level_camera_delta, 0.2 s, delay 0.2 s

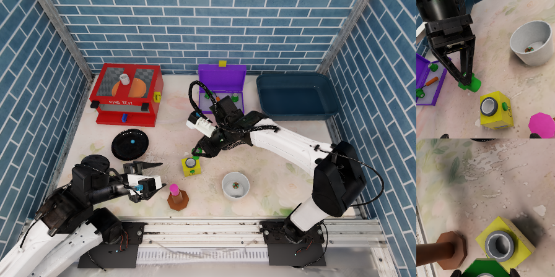R -28 680 361, -68 73 -2, 41 41 81, 33. L -135 618 245, 80 42 43, 16 54 -83, 57. Camera 833, 1 86 51, 100 -1 0

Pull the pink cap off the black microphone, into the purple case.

R493514491537485488467 L495527482457479500501
